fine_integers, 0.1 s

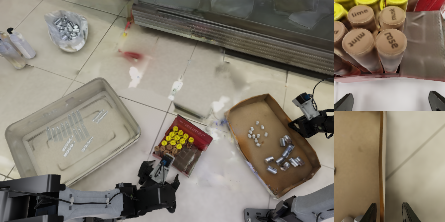R 341 -434 44, 40 27 -88, 48 -87 -5, 33. L 147 59 29, 66 -36 -65, -48 -87 0, 92. Camera -2 52 800, 45 1 -90, 4 -100 1
34112,-43360,4407,-28040,-7058,-6910,3342,14683,5860,2913,25984,-6740,11900,9220

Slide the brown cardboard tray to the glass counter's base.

33937,-42938,3899,-28137,-6831,-6570,3253,14983,5364,2802,25997,-6999,11667,9220
